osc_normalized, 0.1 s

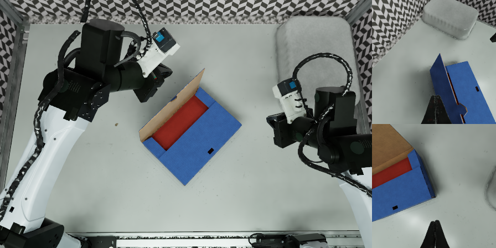R 333 -216 186, 44 38 -81, 40 -89 -20, 0. L 421 43 283, 36 -67 -65, -86 -51 5, 0. Camera 155 7 851, 25 -1 -97, -1 -100 1

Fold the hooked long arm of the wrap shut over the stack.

[0.001, 0.000, 0.002, 0.000, 0.000, 0.000, 1.00, -0.038, -0.033, 0.010, -0.048, -0.059, -0.005, 1.00]
